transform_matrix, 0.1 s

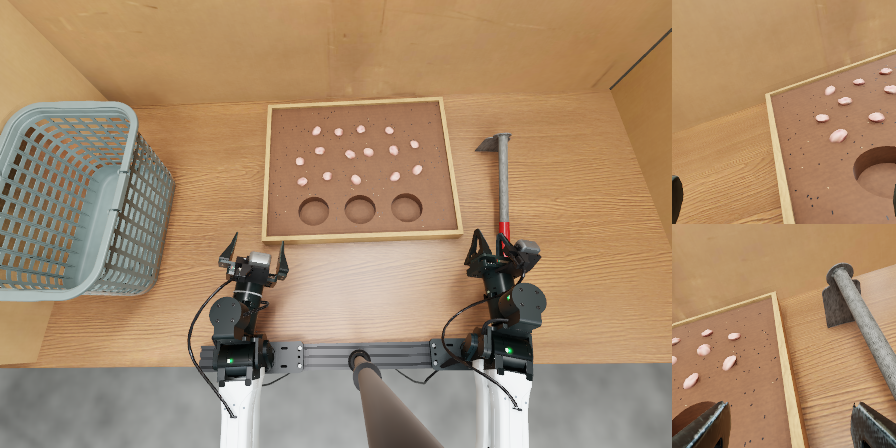R 245 -273 165, 98 -5 -17, -9 -96 -28, 54. L 242 229 179, 99 -13 -8, -15 -95 -29, 94. Camera 33 38 893, 33 3 -94, -2 -100 -4
right matrix: 0.154 -0.094 0.984 0.245 -0.288 -0.957 -0.046 -0.273 0.945 -0.276 -0.174 0.165; gripper: 0.054
left matrix: 0.033 -0.150 0.988 0.242 -0.295 -0.946 -0.134 0.229 0.955 -0.287 -0.076 0.179; gripper: 0.094

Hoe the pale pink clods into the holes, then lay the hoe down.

right matrix: 0.404 0.006 0.915 0.241 -0.184 -0.979 0.088 -0.303 0.896 -0.204 -0.395 0.145; gripper: 0.052
